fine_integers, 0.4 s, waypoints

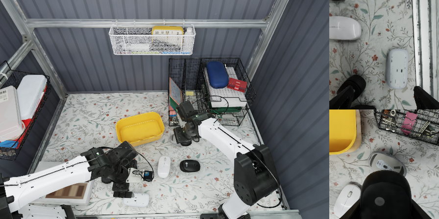R 339 -159 131, 34 9 -94, 26 -97 0, 58. L 135 60 117, 1 -35 -94, -99 10 -4, 88. Camera -118 -50 886, 63 -2 -77, -2 -100 1
33861,-15936,13069,-30222,-3962,-5518,5843,13483,6020,11715,19293,-21389,3923,8844

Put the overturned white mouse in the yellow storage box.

33854,-15940,13057,-30224,-3987,-5515,1794,9926,6228,10670,18684,-21360,3492,8940
